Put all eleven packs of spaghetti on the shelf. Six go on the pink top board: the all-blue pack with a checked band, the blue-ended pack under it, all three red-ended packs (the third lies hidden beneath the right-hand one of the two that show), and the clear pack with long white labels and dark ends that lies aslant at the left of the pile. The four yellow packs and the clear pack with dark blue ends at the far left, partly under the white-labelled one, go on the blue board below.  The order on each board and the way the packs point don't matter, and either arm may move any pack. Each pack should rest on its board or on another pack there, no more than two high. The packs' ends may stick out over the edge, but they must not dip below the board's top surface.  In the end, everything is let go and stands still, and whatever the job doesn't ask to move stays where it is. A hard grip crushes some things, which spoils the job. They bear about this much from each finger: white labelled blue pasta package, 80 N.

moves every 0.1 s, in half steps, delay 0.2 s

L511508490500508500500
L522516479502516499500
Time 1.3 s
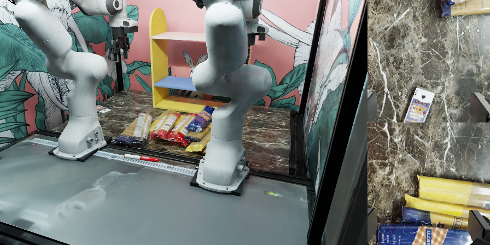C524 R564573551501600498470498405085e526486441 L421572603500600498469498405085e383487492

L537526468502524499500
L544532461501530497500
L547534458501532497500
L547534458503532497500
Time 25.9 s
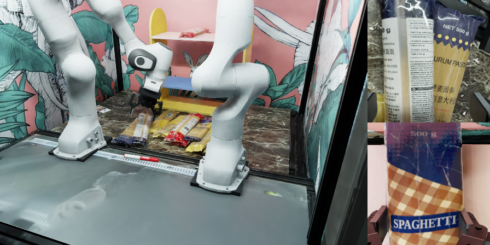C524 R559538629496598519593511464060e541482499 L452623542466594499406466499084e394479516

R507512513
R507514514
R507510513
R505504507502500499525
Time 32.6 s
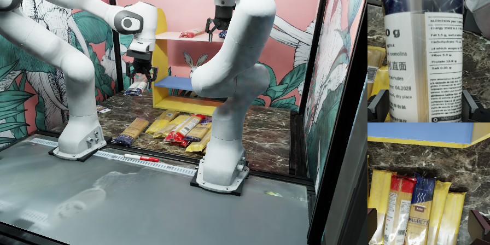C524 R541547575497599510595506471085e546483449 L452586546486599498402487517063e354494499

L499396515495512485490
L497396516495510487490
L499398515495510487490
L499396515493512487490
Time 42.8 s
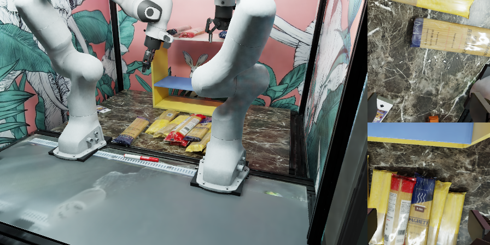C524 R541547575497599510595506471085e546483449 L453580577470595496496494400085e386482505

L489538474493464505500
L491538474494464502500
L491540474494464502500
L488540472494464502500
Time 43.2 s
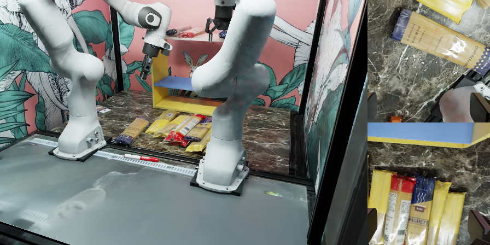C524 R541547575497599510595506471085e546483449 L450587571469593483525491404085e389481507

L490540472492464503500
L491538474494464500500
L491538474494464500500
L491538474494464500500
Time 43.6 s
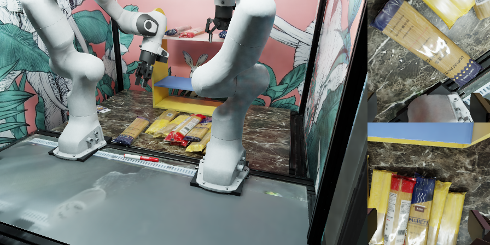C524 R541547575497599510595506471085e546483449 L448595566473592471550488414085e391481508

L489540474493462498500
L490540476493462498500
L489540474493464498500
L493538473493464498500
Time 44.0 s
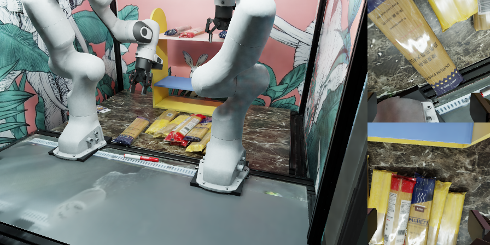C524 R541547575497599510595506471085e546483449 L445603560482590461572485432085e392480509

L491538474493462498500
L489548474492464496500
L491550475494466496500
L497534484497480497500
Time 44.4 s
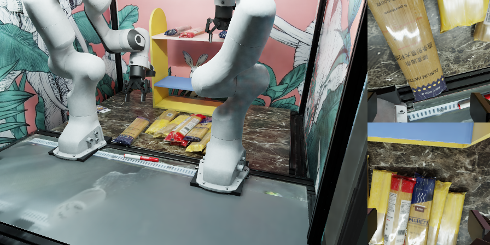C524 R541547575497599510595506471085e546483449 L443611555494588453588482456085e392480509

L499528492497488499500
L502526495497490499500
L500534494497490499500
L498528494499492498500
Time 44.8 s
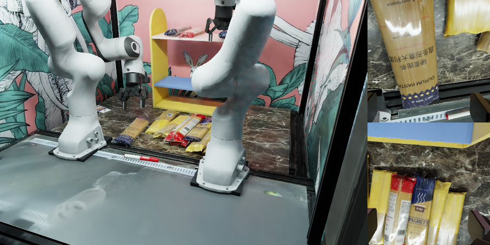C524 R541547575497599510595506471085e546483449 L442618552502587450593480469085e393480512

L501518496499494498500
L501516496
L501516497
L504516499
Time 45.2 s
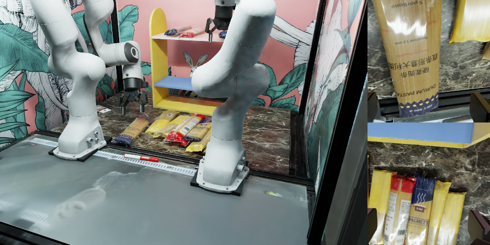C524 R541547575497599510595506471085e546483449 L441623551505586450595480474085e396479517

L504516499499498498500
L502514499
L502508499
hold
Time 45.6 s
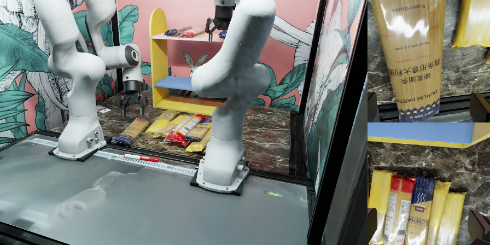C524 R541547575497599510595506471085e546483449 L441626551505586450595480475085e398479521

hold
hold
L501516496
L499530490
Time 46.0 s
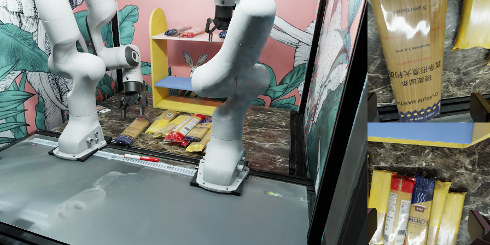C524 R541547575497599510595506471085e546483449 L441627551505586450595480475085e399479522

L497548486
L500552487501500497500
L502548493
L501544497
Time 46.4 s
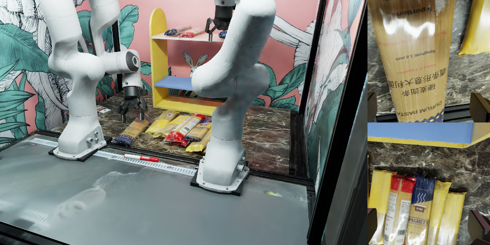C524 R541547575497599510595506471085e546483449 L441632549506586449595479475085e402479528

L503532501
L503526501
L502512499
L502504499
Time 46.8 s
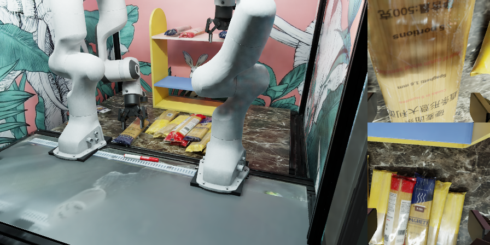C524 R541547575497599510595506471085e546483449 L441642548506586450594478475085e409481540

L502500499500500500494
L502500499500500500494
L500498500500500500490
L500498500500500500494
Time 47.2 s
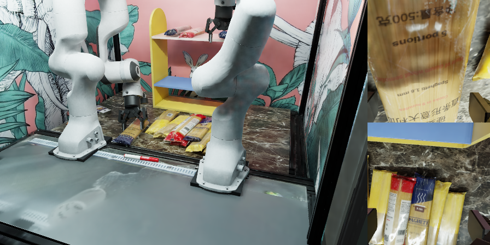C524 R541547575497599510595506471085e546483449 L441643548507586450594478475081e411482542

L499498498500500500487
L499498498500500500491
L499498498500500500460
L499498498500500500460
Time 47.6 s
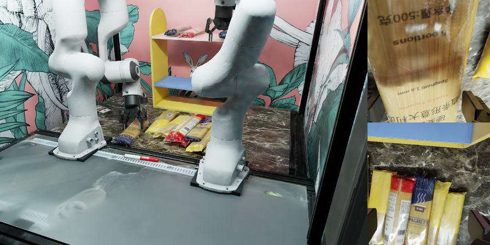C524 R541547575497599510595506471085e546483449 L441642548507586450594478475067e410482541

L501498497500500500460
L500500500500500500460
L503484497498502494460
L507470495497502486460
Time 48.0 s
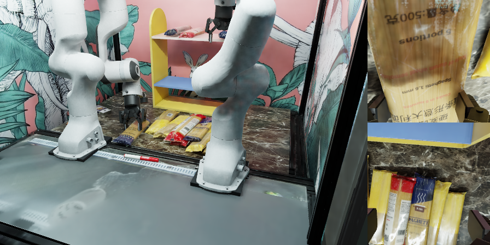C524 R541547575497599510595506471085e546483449 L441642548507586450594478475057e410481540

L517464488495504479490
L523470481493504475490
L533486474492504477490
L538496476495504479490
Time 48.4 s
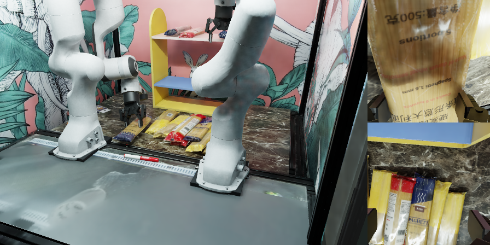C524 R541547575497599510595506471085e546483449 L444637546514584447591468473057e407480535

L531508481497504484490
L521516488496502489490
L510510499498500494528
L505500502499500498528
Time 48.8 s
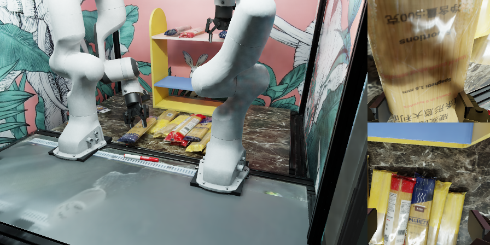C524 R541547575497599510595506471085e546483449 L449637541523579444585455472057e408480536

L501494504502500499528
L501496502500500500521
L498498501500500500512
hold
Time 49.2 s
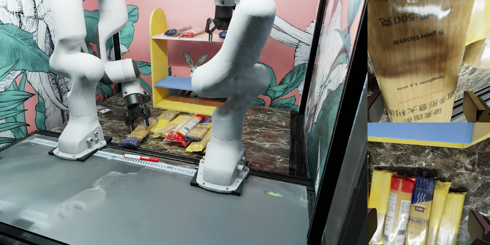C524 R541547575497599510595506471085e546483449 L451638541525579443584454472077e409481538

L495488510
L493478517501500502500
L495472517505498515500
L498476511510496528500
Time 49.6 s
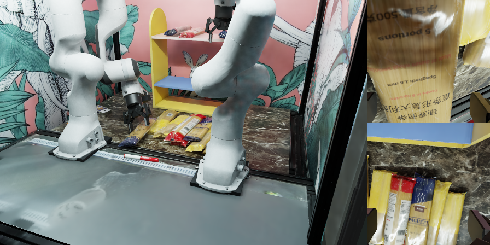C524 R541547575497599510595506471085e546483449 L450637542524579443584454472085e408481536

L503484501512496534500
L504488501509494533500
L504494501509494533500
L507492502507496533500
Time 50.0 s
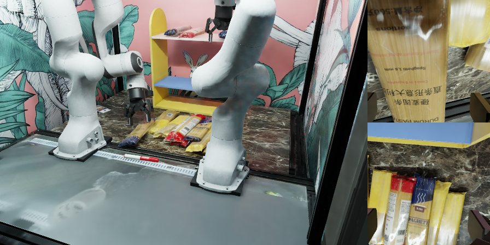C524 R541547575497599510595506471085e546483449 L450632544510586449592473473085e404479527

L506492498505498528500
L504494499503498520500
L501500502501498510500
hold
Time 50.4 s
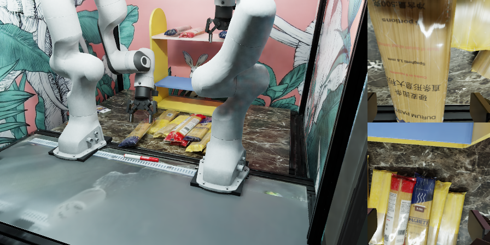C524 R541547575497599510595506471085e546483449 L451631544493588454597495475085e405479525

hold
hold
hold
L496512501499500498500
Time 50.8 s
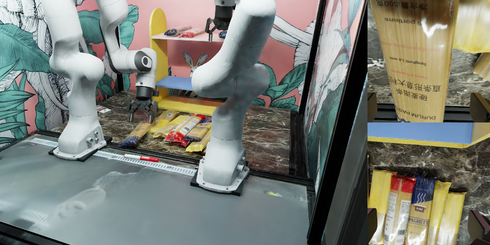C524 R541547575497599510595506471085e546483449 L451631544491588454597498475085e406479527

L493524505499502496500
L491536505498500494500
L494538506498500494500
L497538503
L500536500
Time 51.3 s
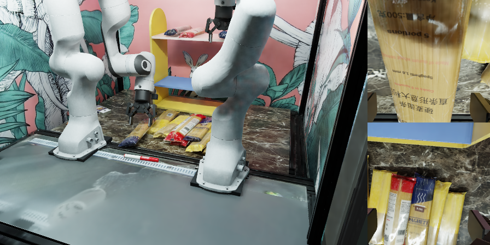C524 R541547575497599510595506471085e546483449 L450636544492588453597495475085e409480532

L503528501
L503520501
L503508501
hold
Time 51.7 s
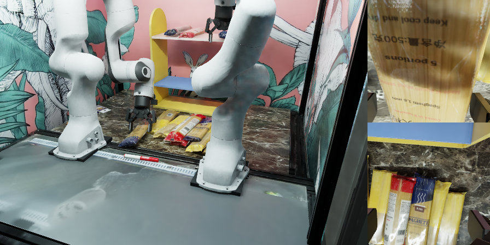C524 R541547575497599510595506471085e546483449 L449643545493588453596494474085e414483541

L502500499500500500494
L500500500500500500494
L500498500500500500490
L500498500500500500494
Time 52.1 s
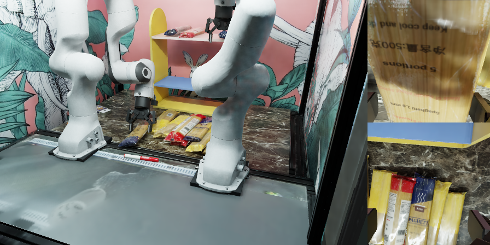C524 R541547575497599510595506471085e546483449 L450643545493588453596494474081e415483542

L500498500500500500487
L499498498500500500491
L499498498500500500460
L497498499500500500460
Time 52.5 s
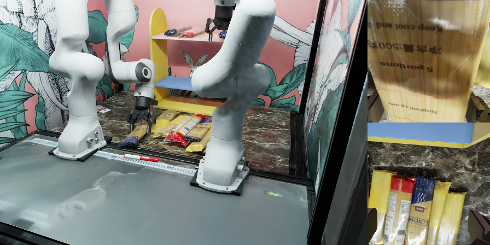C524 R541547575497599510595506471085e546483449 L450643545493588453596494474071e415483542

L498498501500500500460
hold
L503482501
L503466501
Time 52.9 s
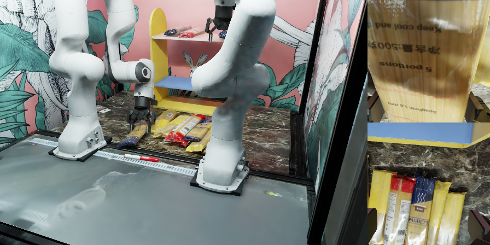C524 R541547575497599510595506471085e546483449 L449643545493588453596494474070e414483541

L500440500
L497428499
L497434499
L498448501
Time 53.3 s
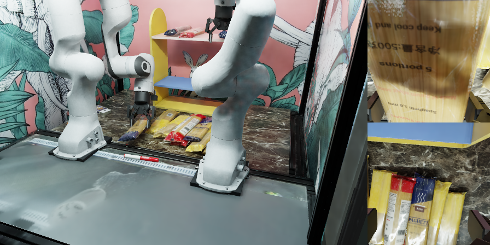C524 R541547575497599510595506471085e546483449 L450637545494588453596494474070e410480534

L496478501
L497494503
hold
hold
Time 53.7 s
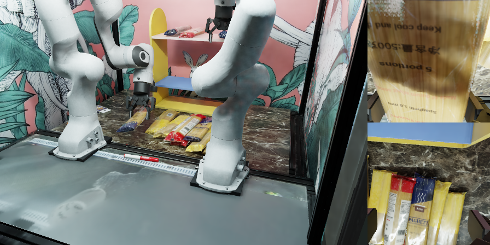C524 R541547575497599510595506471085e546483449 L450626545493588453596494474070e400479520

hold
hold
hold
hold
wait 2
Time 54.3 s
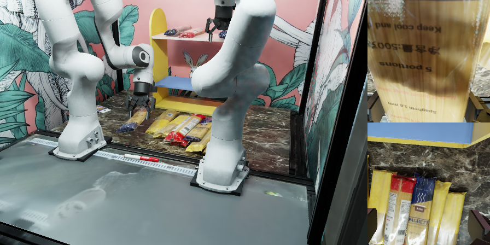C524 R541547575497599510595506471085e546483449 L449626545493588453596494474070e401479520

L501498502500506500490
L502494506500512500490
L503486509500522500490
L505480513500530500490
L503478516501536502490
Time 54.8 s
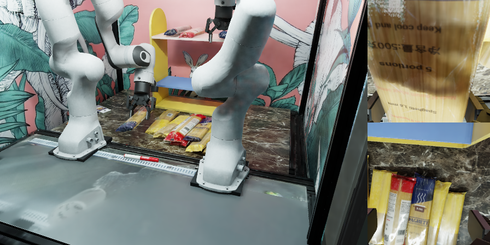C524 R541547575497599510595506471085e546483449 L450625546490588454595494468070e401479520

L503478516501538502490
L503478516501538502490
L506478517502538499490
L506476517502538499490
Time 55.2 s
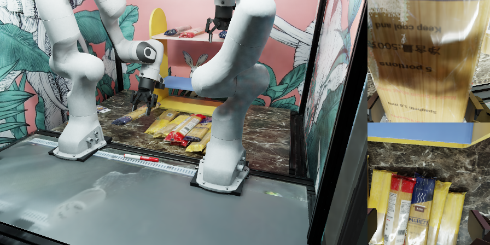C524 R541547575497599510595506471085e546483449 L450621549478589459583495444070e401479520

L505476515503538501490
L503476514501538502490
L503476516500538500490
L503476516502538499490
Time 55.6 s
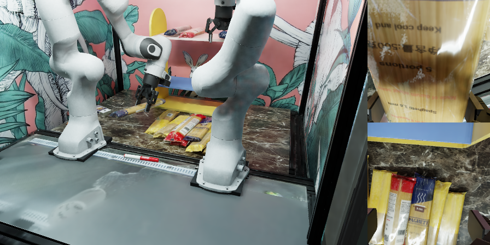C524 R541547575497599510595506471085e546483449 L451617553467589469563496423070e401479520

L503476516502538499490
L505476513502538499490
L503476516500538500490
L504476518502538499490
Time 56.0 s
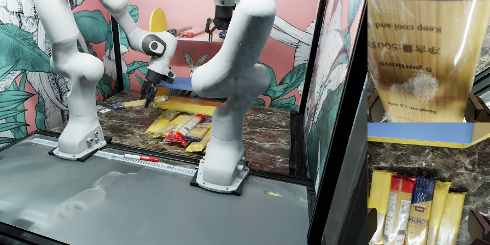C524 R541547575497599510595506471085e546483449 L452612557460590480539496408070e400479518

L505474515502538499490
L505476515502540499490
L503476516502538499490
L503476516502538499490
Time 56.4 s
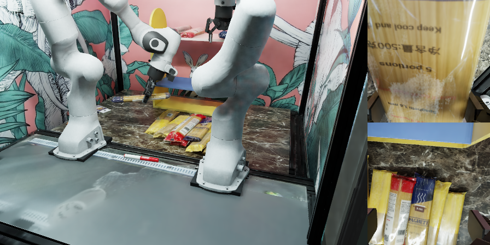C524 R541547575497599510595506471085e546483449 L453607561457590493511497401070e398480515

L505476515501540497490
L503476516501540497490
L503478516501538497490
L502478518500538500490
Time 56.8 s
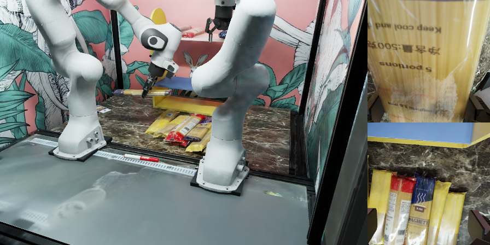C524 R541547575497599510595506471085e546483449 L454603565458590506482498402070e394480510

L506478517499538498490
L506478517501538497490
L503478516501540497490
L503478514501540497490
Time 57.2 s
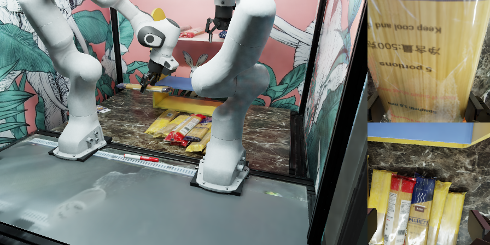C524 R541547575497599510595506471085e546483449 L455598569462591518455498411070e389481506

L506478517501538497490
L504478518501538497490
L503480516499538498490
L505482515499538496490
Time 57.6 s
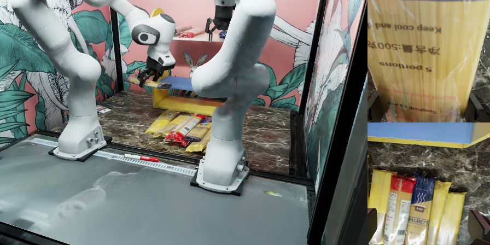C524 R541547575497599510595506471085e546483449 L456594573470591528431500427070e382483502

L506482517499536498490
L506486517499538498490
L506488517499540498490
L506492517501540496490
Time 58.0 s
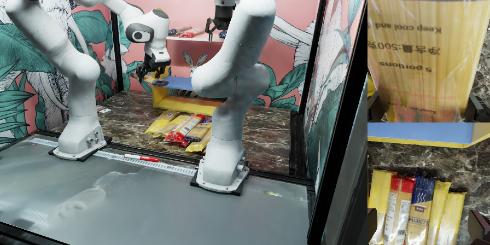C524 R541547575497599510595506471085e546483449 L458590577479591535414500449070e376485500

L503494516501538496490
L506498517499538496490
L506500517499540498490
L507506519499540498490
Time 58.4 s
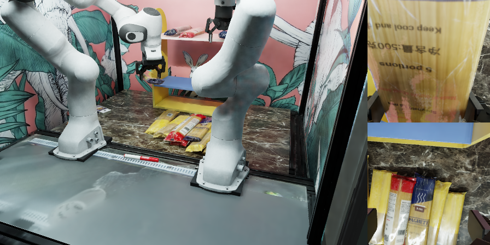C524 R541547575497599510595506471085e546483449 L459589581491592538403501475070e370487500

L506510517499540496490
R487514500 L507514519499540496490
R477526502502498499500 L507516521499538496490
R461542503508498497500 L512520530501538497490
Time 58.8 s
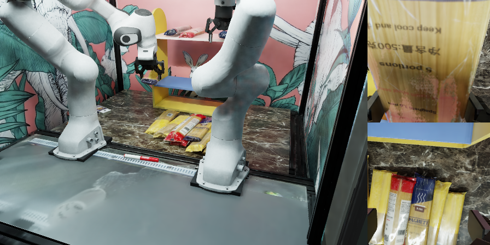C524 R540548575497599510595506471085e546483449 L460590585503592538400501504070e367487502

R455550503509500497500 L518524540501540497490
R451552500509502497500 L524520555505528496490
R454552501509502497500 L524516564507516495490
R456550503509500497500 L530510568509508497490e570476554
